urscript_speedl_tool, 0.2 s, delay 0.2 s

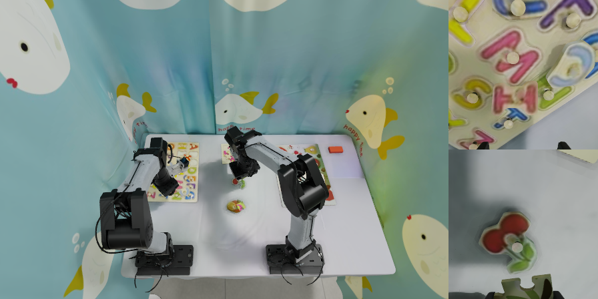R 74 865 405, 1 100 -2, 93 0 37, 39. L -224 861 349, 0 100 -1, 71 -1 -71, 50. Camera 930, 0 85 52, 100 0 0

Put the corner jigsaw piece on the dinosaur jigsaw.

speedl(in_tool([0.012, 0.001, 0.004, 0.00, 0.00, 0.00]), a=5) # right
rq_move(191) # right
speedl(in_tool([0.000, 0.000, 0.000, 0.00, 0.00, 0.00]), a=5) # left
rq_move(123) # left
